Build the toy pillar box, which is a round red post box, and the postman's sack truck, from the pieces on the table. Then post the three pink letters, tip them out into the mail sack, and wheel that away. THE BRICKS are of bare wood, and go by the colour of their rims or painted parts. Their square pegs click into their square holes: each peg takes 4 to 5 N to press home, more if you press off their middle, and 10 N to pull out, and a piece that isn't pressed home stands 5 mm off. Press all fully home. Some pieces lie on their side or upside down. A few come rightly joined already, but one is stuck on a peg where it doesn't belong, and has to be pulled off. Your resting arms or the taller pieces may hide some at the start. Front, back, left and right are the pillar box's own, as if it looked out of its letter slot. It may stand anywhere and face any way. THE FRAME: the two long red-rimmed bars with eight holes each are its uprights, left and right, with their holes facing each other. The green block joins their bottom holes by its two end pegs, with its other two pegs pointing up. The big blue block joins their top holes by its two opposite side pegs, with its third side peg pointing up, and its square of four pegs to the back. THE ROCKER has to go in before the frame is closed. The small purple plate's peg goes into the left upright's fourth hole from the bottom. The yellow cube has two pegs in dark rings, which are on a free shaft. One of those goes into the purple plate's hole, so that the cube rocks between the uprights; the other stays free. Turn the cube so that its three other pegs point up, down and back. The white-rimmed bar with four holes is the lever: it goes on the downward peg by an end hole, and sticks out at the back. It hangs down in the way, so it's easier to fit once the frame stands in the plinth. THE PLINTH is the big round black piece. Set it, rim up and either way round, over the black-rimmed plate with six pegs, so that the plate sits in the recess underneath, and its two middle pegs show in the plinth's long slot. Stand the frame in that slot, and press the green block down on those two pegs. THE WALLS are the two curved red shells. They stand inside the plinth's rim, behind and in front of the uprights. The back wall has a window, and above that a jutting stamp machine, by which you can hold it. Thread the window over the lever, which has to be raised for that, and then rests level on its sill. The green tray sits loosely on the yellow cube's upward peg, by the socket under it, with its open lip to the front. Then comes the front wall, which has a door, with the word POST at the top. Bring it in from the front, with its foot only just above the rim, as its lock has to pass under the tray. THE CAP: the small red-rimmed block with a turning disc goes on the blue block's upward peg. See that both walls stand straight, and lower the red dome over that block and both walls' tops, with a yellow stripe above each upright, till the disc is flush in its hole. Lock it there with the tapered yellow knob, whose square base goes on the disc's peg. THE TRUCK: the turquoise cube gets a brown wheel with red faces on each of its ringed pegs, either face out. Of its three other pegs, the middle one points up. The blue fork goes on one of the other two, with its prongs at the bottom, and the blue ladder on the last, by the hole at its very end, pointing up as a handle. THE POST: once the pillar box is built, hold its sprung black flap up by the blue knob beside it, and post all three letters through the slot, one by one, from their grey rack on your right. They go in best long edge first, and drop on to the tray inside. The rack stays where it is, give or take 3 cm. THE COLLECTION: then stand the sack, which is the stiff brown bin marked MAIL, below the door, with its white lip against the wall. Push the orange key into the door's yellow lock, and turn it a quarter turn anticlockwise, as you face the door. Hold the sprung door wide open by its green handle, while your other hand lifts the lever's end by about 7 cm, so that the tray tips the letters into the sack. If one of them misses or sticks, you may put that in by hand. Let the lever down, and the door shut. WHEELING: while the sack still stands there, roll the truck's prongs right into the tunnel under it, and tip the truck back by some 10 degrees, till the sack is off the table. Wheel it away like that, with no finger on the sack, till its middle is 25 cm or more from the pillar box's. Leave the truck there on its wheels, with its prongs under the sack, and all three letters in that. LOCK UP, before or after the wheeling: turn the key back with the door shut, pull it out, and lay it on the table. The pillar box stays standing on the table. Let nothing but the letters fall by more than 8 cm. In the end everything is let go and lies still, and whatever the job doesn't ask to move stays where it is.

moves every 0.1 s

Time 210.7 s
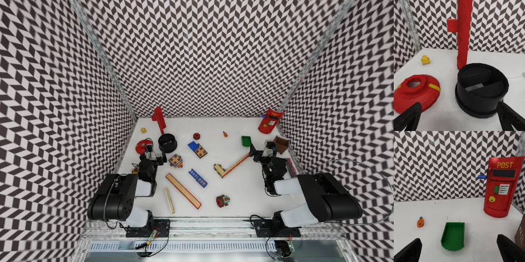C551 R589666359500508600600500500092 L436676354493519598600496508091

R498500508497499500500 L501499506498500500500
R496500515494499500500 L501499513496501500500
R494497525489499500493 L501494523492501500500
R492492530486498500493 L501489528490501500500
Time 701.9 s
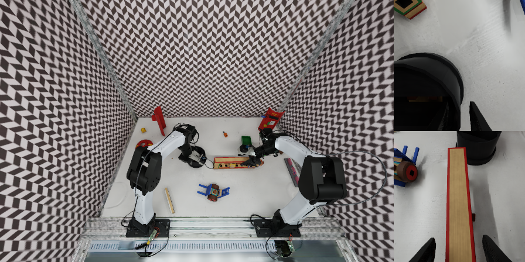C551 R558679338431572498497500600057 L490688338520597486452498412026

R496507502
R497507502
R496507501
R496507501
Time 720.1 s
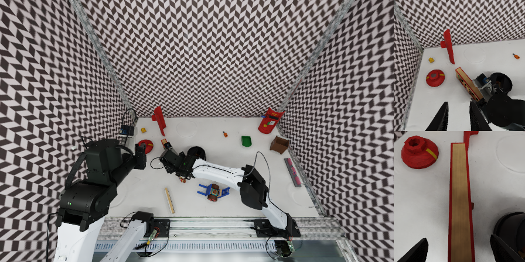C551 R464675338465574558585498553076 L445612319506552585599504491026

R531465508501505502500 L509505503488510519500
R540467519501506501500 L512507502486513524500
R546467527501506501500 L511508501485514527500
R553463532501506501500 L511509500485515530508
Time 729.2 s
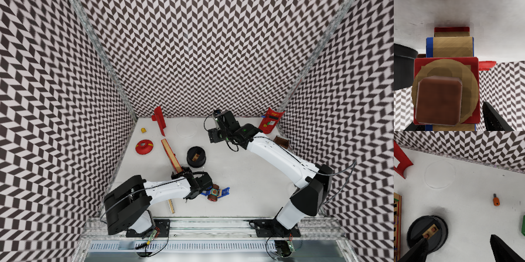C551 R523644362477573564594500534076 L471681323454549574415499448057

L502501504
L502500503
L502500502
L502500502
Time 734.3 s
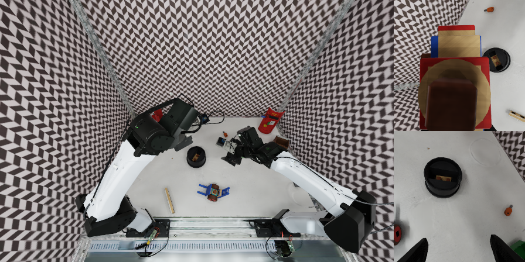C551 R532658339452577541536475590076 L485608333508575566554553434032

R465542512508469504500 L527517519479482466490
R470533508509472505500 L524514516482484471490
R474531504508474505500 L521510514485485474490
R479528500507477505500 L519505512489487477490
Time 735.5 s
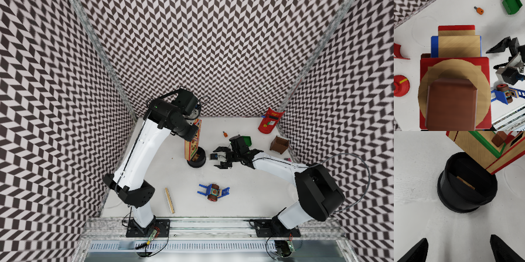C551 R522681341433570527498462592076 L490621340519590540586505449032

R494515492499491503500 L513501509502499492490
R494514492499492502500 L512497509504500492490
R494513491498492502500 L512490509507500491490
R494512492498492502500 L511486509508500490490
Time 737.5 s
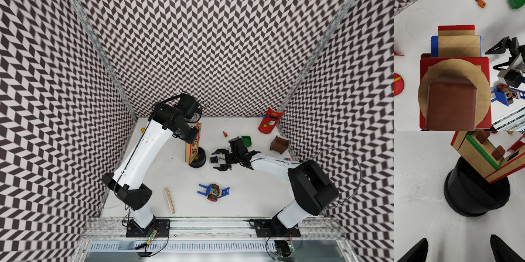C551 R520686340430568522490461591076 L490628341518592536587502450032

R499502497 L511482507507501492490
R499502497 L510482507507501492490
R499503497 L509483507507501492490
R499502497 L509483506507501493490
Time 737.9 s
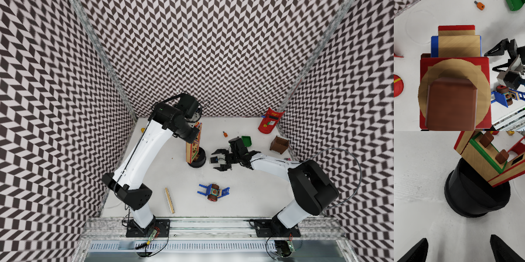C551 R520685339429568521490460591076 L491628341519591537587502450032

R499503497 L508484505506500493490
R499503497 L507484505506500494490
R499502497 L507484505506500494490
R499502497 L507484504506501494490
R499503497 L507484504506501494490
R499503497 L507484504506501494490
R499503497 L506489503504501495490
R499503497 L504492502503501496490
R499502497 L503495502502500497490
R499502497 L502497501501500498490
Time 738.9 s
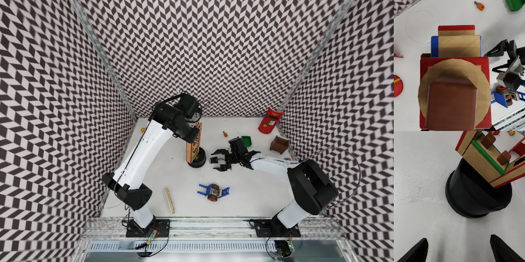C551 R520686339429567521489461591076 L491628342519591536587502450032

R499501498 L502498501
R499501498 L503496502503501496490
L504494503504501495490
L506493505504501494490
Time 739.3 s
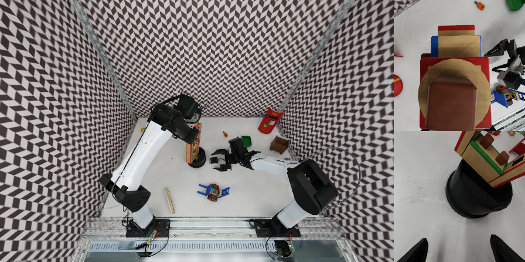C551 R520686339429567520489461591076 L490628341520591537587501450032

L507492506504501493490
L508492507505501493490
L509491508506501493490
L510491508505501494490
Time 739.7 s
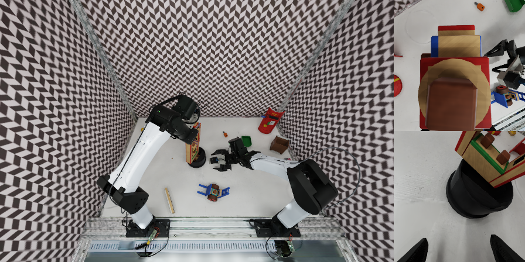C551 R520686339429567520489461592076 L490628341521590537587501451032

L510491509505501494490
L510491508505501494490
L509492508505501495490
L509492507504501495490
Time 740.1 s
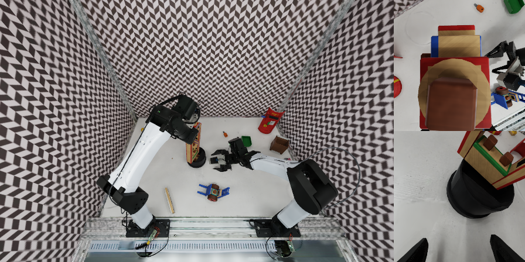C551 R520686339429568520489462592076 L490628341521590538587500451032

L508491507504501495490
L508491507504501495490
L508491507504501495490
L508491507504501495490
L509491507504501495490
L508491506504501495490
L506492506504501496490
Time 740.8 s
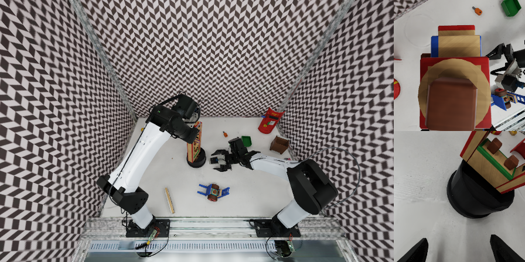C551 R520686339429568520489462592076 L491628342523589539587499450032

L505493504503501497490
L504494504503500497490
L503494503503500498490
L503494503503500498490
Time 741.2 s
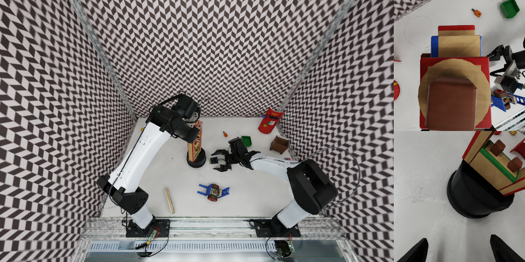C551 R520686339429568520489462592076 L492628342524589539587499450032

L503495503502500498490
L503495502
L502495503
L503495503
L503494503502500498490
L503495502
L503495502
L502495503
L503495502
L502497502
L501500501501500499490
L501501501
L501500501
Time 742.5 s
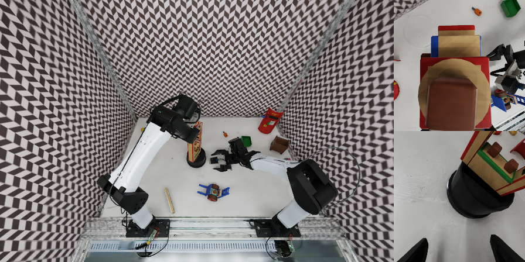C551 R520686339429568520489462592076 L492629342523589539587499450032

L502498502502500498490
L503499503503500498490
L503499504503500497490
L503499504502500498490
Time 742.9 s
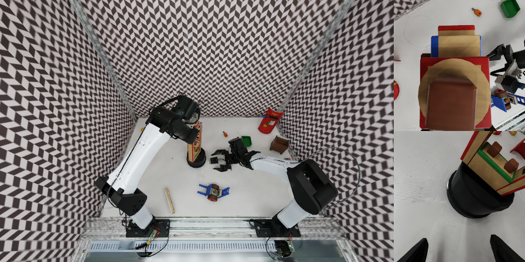C551 R520686339429568520489462592076 L491629342524589539587499450032

L504499505
L504499505
L504499505
L504499505
L504499505
L504499505
L504499505
L504499505
L503499504
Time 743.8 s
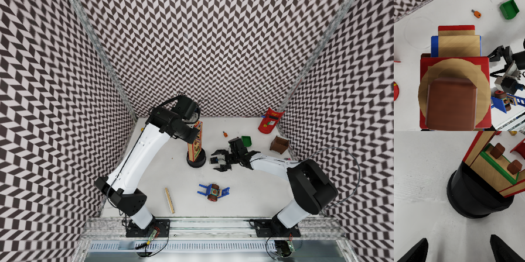C551 R520686339429568520489462592076 L492628342525588540587499450032

L503500503
L502501502
L501501501
hold
L501502501
L501502501
L501502501
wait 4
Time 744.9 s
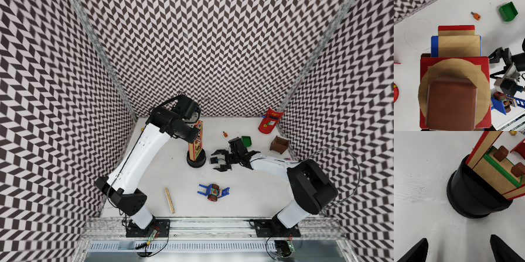C551 R520686339429568520489462592076 L492628343525588541587498450032

hold
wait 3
L501504502
L502507504498500501490
L502509504
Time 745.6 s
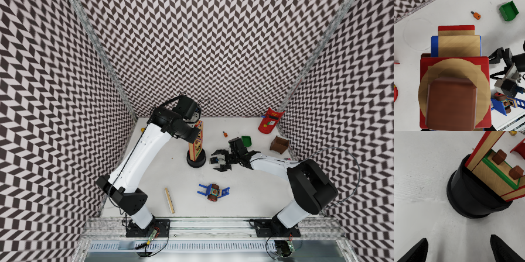C551 R520686339429568520489462592076 L493630344525588540587498450032

L502509504
L502506503499500501490
L502506503499500501490
L502508503
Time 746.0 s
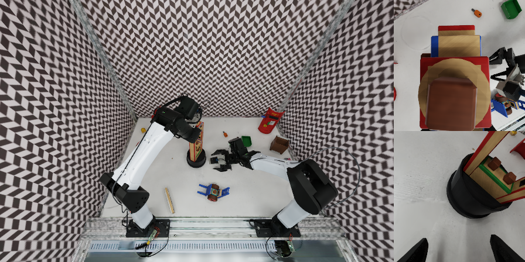C551 R520686339429568520489462592076 L494632345524589539587498450032

L502508503498500502490
L501505502
L500503501
hold
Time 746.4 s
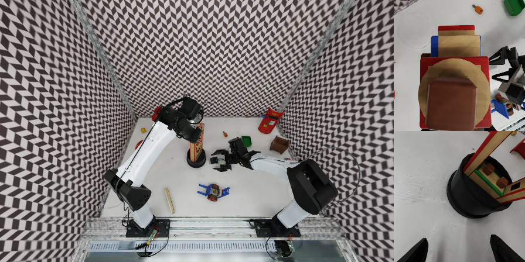C551 R520686339429568520489462592076 L494635346523590537587498450032

L499496499
L499496499
L499496499
L499496499
L499496499
L499496499
L499497499
L499498499
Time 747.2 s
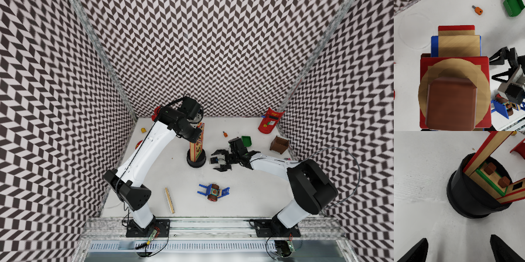C551 R520686339429568520489462592076 L494634346523590537587498450032

L499498499
L499499499
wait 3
L499501498
L499502498501500499490
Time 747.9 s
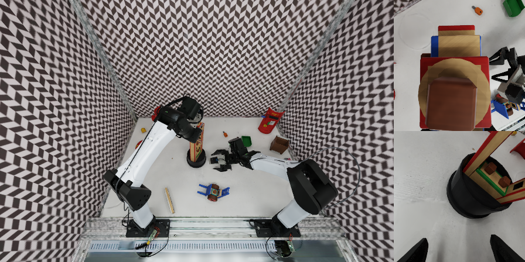C551 R520686339429568520489462592076 L494634346523590537587498450032

L498505497
L496506495502500498490
L496499495503500498490
L495495494504500497490
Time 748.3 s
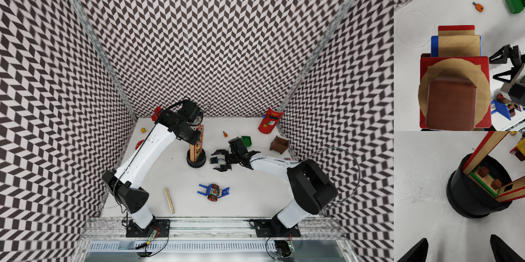C551 R520686339429568520489462592076 L494637345523590537587498450032

L495497495504500497490
L495499494504500497490
L495498495504500497490
L496498496503500498490
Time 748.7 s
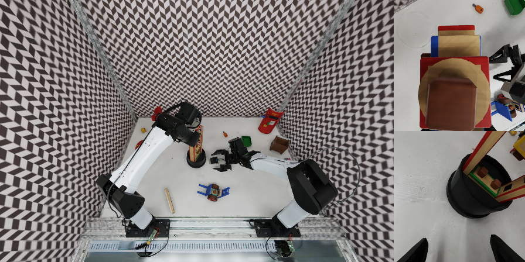C551 R520686339429568520489462592076 L493638344524589539587498450032

L497498497503500498490
L497498497
L497498497
L497496497
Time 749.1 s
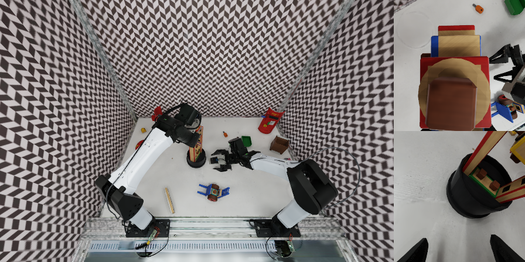C551 R520686339429568520489462592076 L493639344525589539587498450032

L497494497
L497494497
L497494497
L497494497
L497494497
L497494497
L498494498
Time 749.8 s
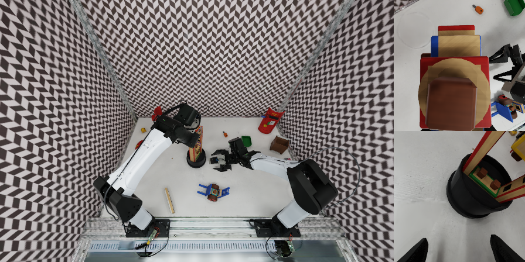C551 R520686339429568520489462592076 L493638344525588540587498450032

L499496499
hold
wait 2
L500501500
hold
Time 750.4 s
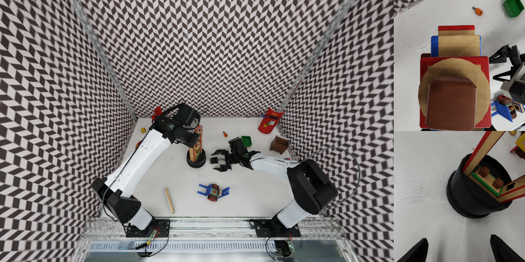C551 R520686339429568520489462592076 L492637343526587541587498450032

L499501499
L499501499
hold
L499501500
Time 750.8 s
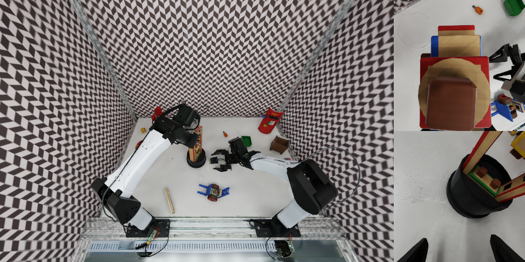C551 R520686339429568520489462592076 L492638343526588541587498450032

hold
hold
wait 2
L500500500
L500501501
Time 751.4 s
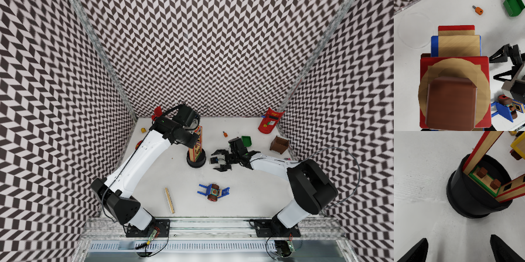C551 R520686339429568520489462592076 L492638343526587541587498450032

L501502501
L501502501499500501490
L501502501
L501502501
L501502501
L501502501
L501502501
L501502501
L501502501
L501502501
L501502501
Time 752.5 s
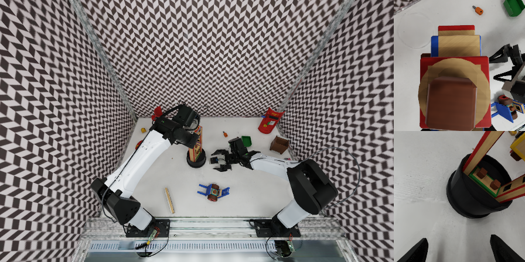C551 R520686339429568520489462592076 L492638343526587541587498450032

L501502501
L501502501
hold
hold
